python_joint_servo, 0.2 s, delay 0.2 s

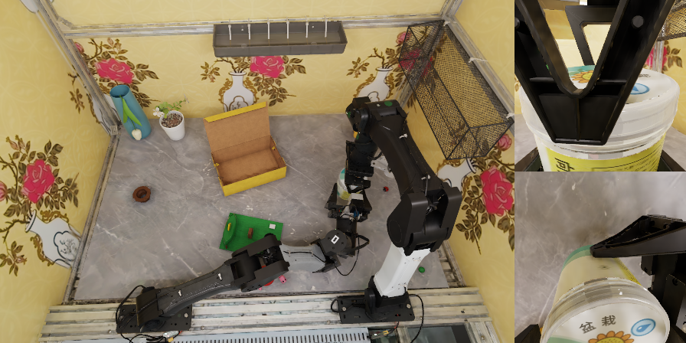R joints 6 105 104 -92 -1 110, 322 -264 198, -4 1 -100, -97 23 4, 88. L joints -74 167 123 74 -59 28, 313 -266 140, 95 -19 25, -19 -98 -3, 72. Camera -122 11 919, 55 0 -84, -3 -100 -2
right.servo_j([0.109, 1.826, 1.823, -1.599, -0.024, 1.916])
right.gripper.move(0.088)
left.servo_j([-1.300, 2.914, 2.149, 1.286, -1.033, 0.490])
left.gripper.move(0.072)

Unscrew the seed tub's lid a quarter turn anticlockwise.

right.servo_j([0.108, 1.820, 1.815, -1.577, -0.004, 1.918])
left.servo_j([-1.307, 2.912, 2.147, 1.288, -1.032, 0.485])
left.gripper.move(0.032)
